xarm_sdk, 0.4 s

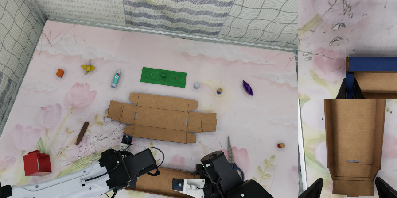R 141 -143 43, -4 32 -95, 100 0 -5, 87. L 150 95 27, 2 5 -100, -1 -100 -5, 8. Camera 150 12 767, 35 4 -94, 15 -99 1
right.set_servo_cartesian([140.9, -143.0, 43.5, -177.2, -18.9, 89.1])
right.set_gripper_position(849)
left.set_servo_cartesian([150.4, 95.4, 26.7, -177.0, -0.9, -0.3])
left.set_gripper_position(82)

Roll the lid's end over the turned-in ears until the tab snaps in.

right.set_servo_cartesian([147.5, -139.8, 29.2, -179.3, -13.5, 89.0])
right.set_gripper_position(850)
left.set_gripper_position(13)
